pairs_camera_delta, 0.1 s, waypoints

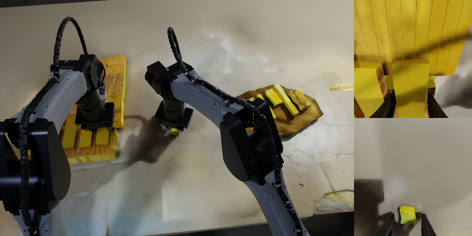R -9 33 794, -1 53 85, 94 28 -17, 36. L -224 33 753, 0 54 84, 100 -7 4, 44. Camera 707, 0 -54 -84

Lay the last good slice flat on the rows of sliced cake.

R: position x=+2 y=+0 z=+1 rotation rx=-0.2 ry=+0.3 rz=-0.4 grip=-1 | L: position x=-1 y=-3 z=-3 rotation rx=+0.2 ry=-0.2 rz=-0.4 grip=-1
